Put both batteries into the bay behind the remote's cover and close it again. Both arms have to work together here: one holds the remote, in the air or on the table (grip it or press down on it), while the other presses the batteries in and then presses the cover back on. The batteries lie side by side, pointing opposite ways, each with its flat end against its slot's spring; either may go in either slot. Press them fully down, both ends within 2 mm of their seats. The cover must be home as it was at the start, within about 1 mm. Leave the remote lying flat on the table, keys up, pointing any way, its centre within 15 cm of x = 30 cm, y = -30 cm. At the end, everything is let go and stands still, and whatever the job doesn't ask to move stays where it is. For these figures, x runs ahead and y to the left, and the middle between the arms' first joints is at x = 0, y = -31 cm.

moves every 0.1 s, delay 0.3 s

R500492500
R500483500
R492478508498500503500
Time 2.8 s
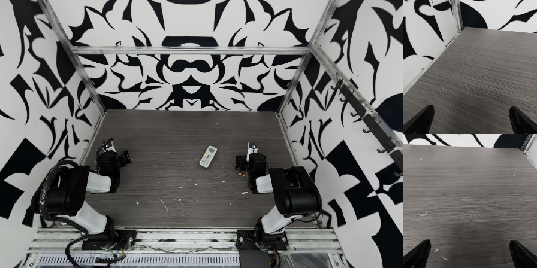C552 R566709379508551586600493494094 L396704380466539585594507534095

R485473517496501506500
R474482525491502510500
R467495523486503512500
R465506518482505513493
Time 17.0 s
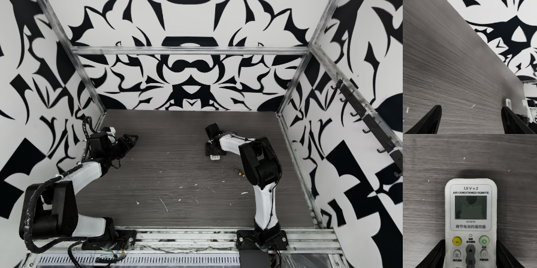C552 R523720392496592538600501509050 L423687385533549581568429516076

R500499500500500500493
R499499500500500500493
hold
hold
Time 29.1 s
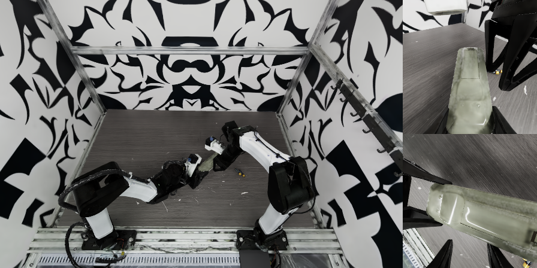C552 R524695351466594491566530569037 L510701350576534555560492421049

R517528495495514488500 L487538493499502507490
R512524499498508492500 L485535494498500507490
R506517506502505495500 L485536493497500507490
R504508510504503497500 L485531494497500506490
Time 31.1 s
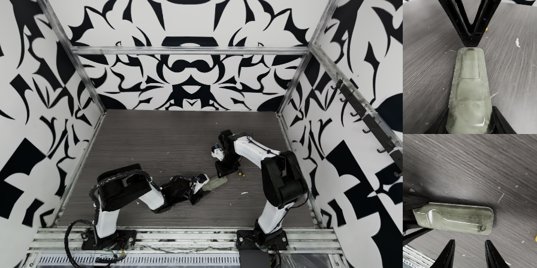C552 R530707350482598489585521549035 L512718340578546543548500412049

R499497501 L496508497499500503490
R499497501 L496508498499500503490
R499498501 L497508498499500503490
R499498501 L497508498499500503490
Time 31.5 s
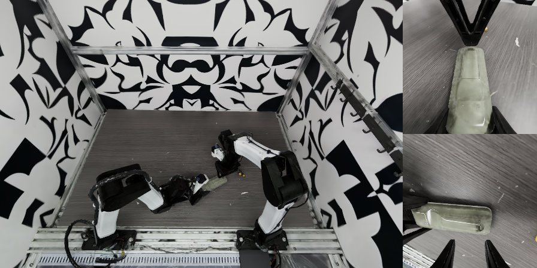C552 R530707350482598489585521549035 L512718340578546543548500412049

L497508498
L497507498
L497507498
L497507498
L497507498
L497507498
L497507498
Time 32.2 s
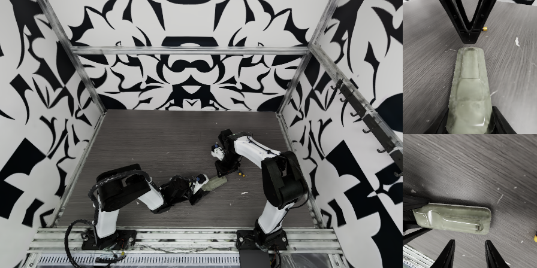C552 R530707350482598490585521549035 L512718340577547543548501412049

L497507498
L497506498
L498506498
L498506498
L498506499
L497506499
L498506499
L498505499
L498505499
L498504499
L499504499
L499504499
L499504499
L498504499
L498504499
L499504499
L499504499
L499503500
R499506499500499500500 L499503500
R498513498500498500500 L499503499
R497519497500497500500 L499503499
R497526496499496500500 L499502500
R498526495498497499500
R498525496498497499500
R499521495498497499500
R500517495498497499500
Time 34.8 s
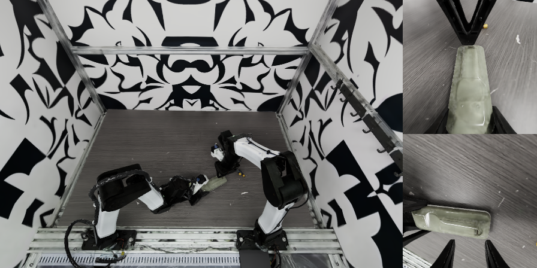C552 R529710350481598491584521550035 L511719340577547543548501412049

R500515494497497499500
R500514494497497499500
R501514493497497499500
R501514494497497499500
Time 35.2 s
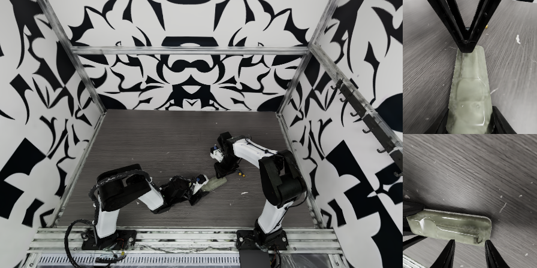C552 R529711351481598492584521550035 L511719340577547543548501412049

R499512492497498499500
R496507494
R493502495
R491502494
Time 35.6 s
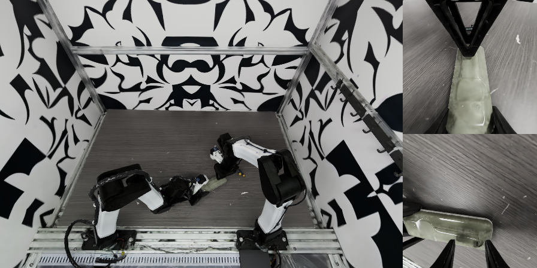C552 R529714350481598490583521551035 L511719340577547543548501412049

R490502493
R491501493
R494501494
R494501494
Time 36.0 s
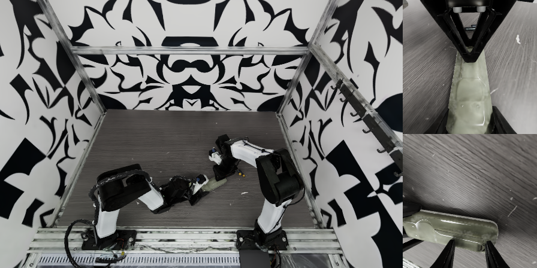C552 R527714349482598490583520553035 L511719340577547543548501412049

R494501494
R494501494
R494501494
R494501494
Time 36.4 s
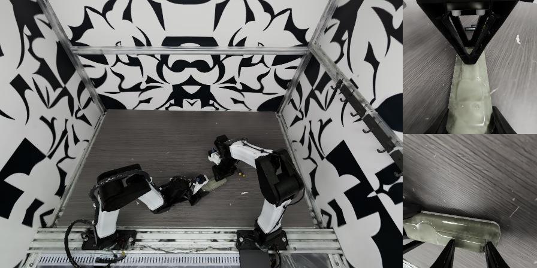C552 R527715349483598490583519552035 L511719340577547543548501412049

R494501494
R494501494
R494501494
R494501494
R494501494
R494501494
R494501494
R494498494
R494494494
R494492494
R494489493
R494489493
R494489494
R494489495
R494489495
R494489495
R494489495
R494489495
R494490495
R494492495
R495498496
R495502496
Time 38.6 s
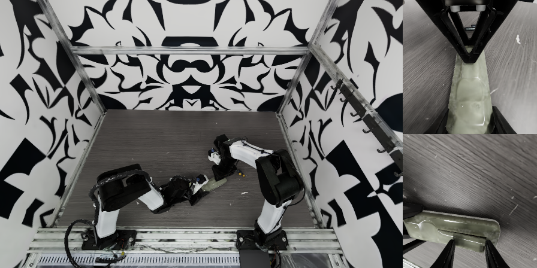C552 R527713349484598491584519551035 L511719340577547543548501412049

R495503496
R496503497
R496503497
R496503497
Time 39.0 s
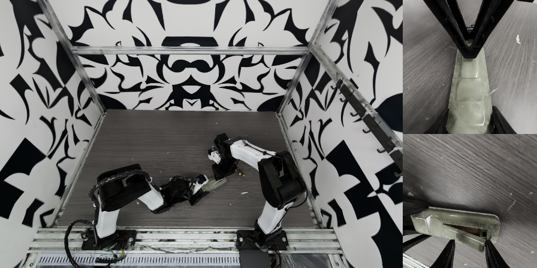C552 R527711349483598492584519551035 L511719340577547543548501412049

R496503497
R496503497
R496503497
R496503497
R496503497
R499503498
R501503500
R503502501
R506502503
R509499505
R512497507
R512493507
R512491507
R513494507501500496500
R514497508502501495500
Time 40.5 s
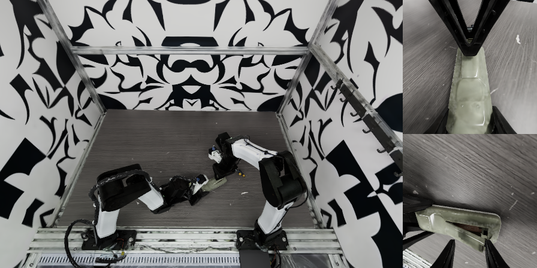C552 R527709348479597489582524551035 L511719340577547543548501412050

R515500509503501495500
R516501511504501494500
R519503515506501492500
R521503516507501491500
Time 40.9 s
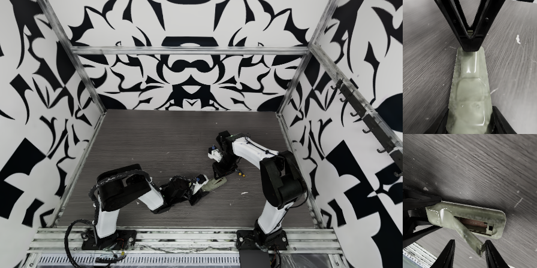C552 R525707346475596484581529551035 L511719340577547543548501412050

R520503516507501491500
R519504515506501491500
R517503514506501491500
R513503511505501493500
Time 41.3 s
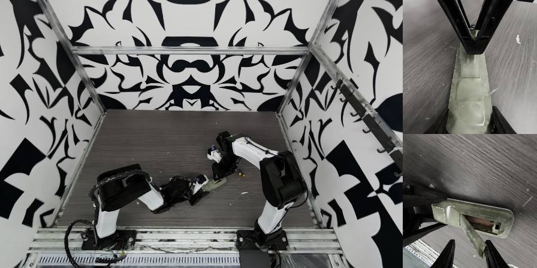C552 R525707346475595484580530551035 L511719340577547543548501412050

R509503507504500494500
R506503504502500496500
R504502502
R502501500
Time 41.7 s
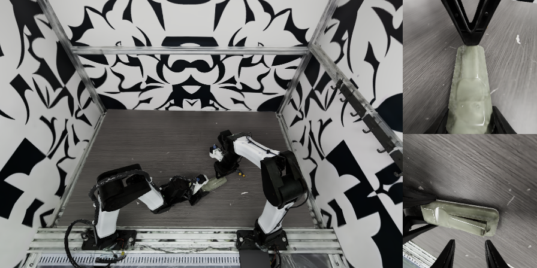C552 R528707349480597488582524552035 L511719340577547543548501412050

hold
hold
hold
hold
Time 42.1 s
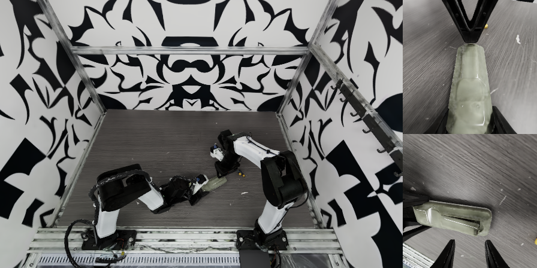C552 R530708350482598489583521552035 L511719340577547543548501412050

R499501499499505500500
R499501499500510499500
R499501499500524497500
R499502498500535495500
R500502497501545493500
R498499497503551493500
R497496499504554493504
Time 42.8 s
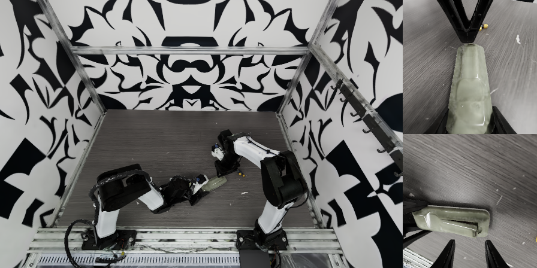C552 R530708351483598491589520542035 L511719340577547543548501412050

R498496500504556492500
R500498501504558492500
R501499500504559492500
R502499499505558492500
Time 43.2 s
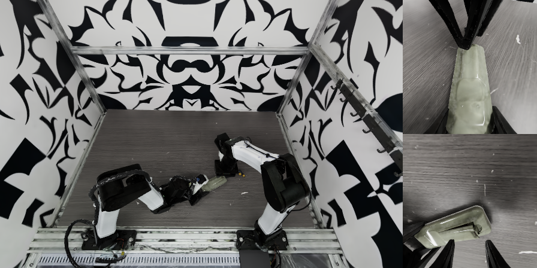C552 R529709350490599499599510493038 L511719340577547543548501412050

R502499499504556492500
R503499499504550492500
R503500499503544493500
R503500499502534494500
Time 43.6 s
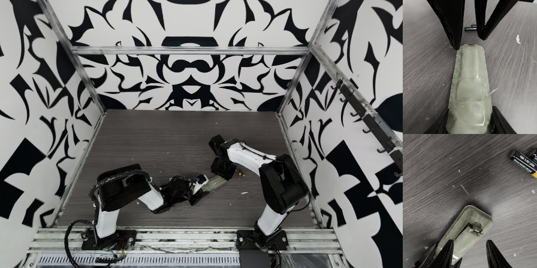C552 R528710350498600504586504449038 L511719340577547543548501412050

R503499499502525495500
R503499498501516496500
R502499498501509496500
R502503498501505497500
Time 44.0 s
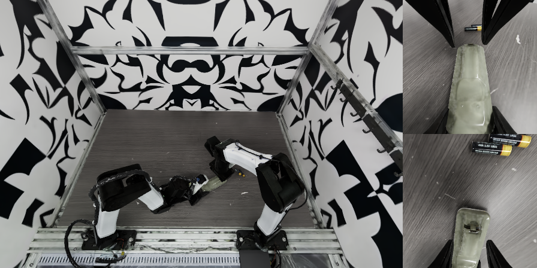C552 R528710350505600505560501420038 L511719340577547543548501412050

R501508498501503497500
R501511498501502497500
R502515497500501497500
R503516495500501497500
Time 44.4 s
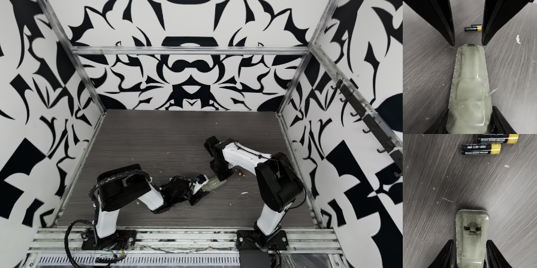C552 R528710350506600505552501415038 L511719340577547543548501412050

R503514495
R502510496
R502506497
R502505496
